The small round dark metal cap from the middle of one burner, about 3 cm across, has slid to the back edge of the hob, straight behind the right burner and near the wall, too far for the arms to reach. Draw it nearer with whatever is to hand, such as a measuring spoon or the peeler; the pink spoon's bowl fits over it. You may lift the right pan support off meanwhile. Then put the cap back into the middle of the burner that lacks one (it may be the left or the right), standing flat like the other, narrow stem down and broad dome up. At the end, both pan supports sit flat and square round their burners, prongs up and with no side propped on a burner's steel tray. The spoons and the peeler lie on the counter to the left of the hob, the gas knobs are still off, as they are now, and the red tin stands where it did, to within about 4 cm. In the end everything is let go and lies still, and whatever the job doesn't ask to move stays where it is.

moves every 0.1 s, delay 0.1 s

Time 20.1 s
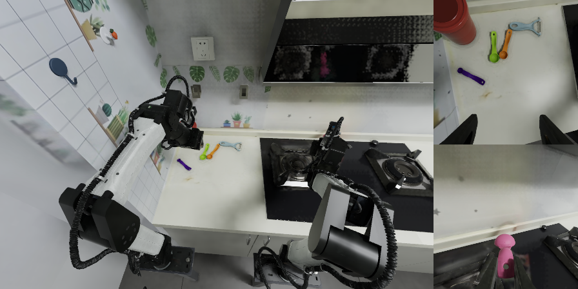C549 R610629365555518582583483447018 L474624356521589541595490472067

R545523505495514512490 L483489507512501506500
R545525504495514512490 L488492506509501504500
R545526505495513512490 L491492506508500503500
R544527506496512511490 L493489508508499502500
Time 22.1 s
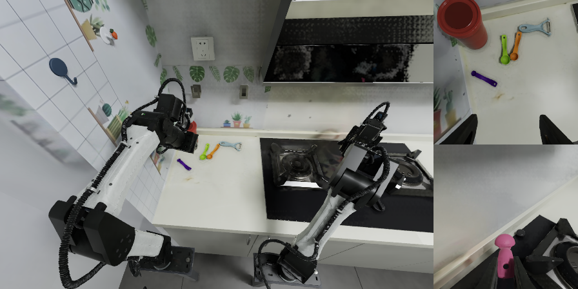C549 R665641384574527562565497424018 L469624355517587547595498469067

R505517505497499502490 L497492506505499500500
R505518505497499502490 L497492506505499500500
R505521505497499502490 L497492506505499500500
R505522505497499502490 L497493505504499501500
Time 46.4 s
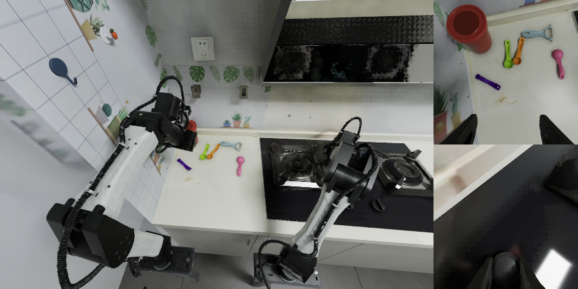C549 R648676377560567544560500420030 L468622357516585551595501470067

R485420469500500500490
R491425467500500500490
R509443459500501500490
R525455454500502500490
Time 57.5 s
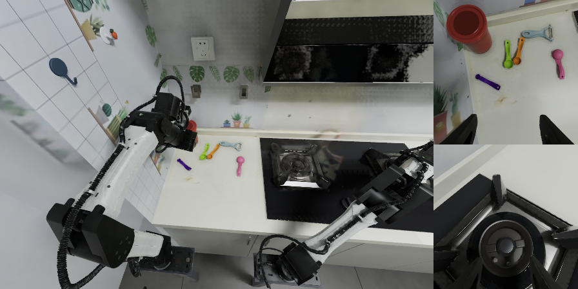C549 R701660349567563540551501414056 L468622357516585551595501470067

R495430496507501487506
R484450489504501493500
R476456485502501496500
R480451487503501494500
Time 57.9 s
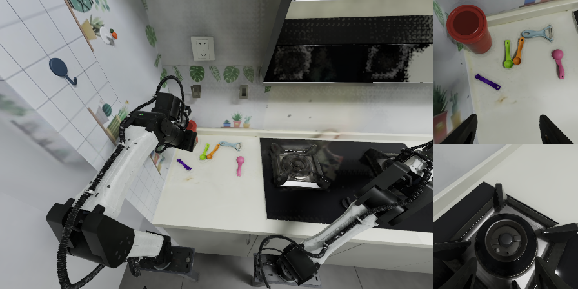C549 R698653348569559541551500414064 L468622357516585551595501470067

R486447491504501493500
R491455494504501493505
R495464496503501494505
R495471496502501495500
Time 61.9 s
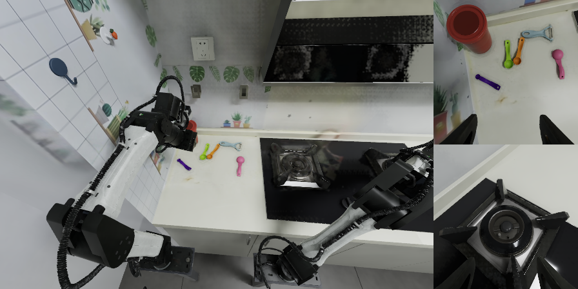C549 R690647343569560541551500414069 L468622357516585551595501470067

R501496499
R501498499
R500498499
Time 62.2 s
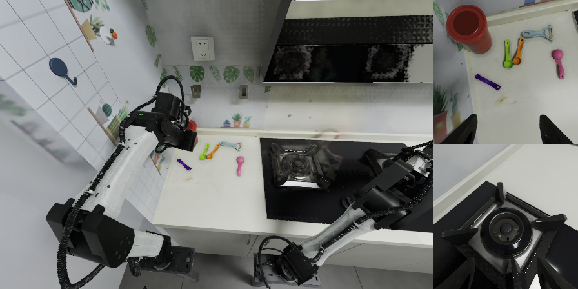C549 R690646343569559541551500414069 L468622357516585551595501470067

done
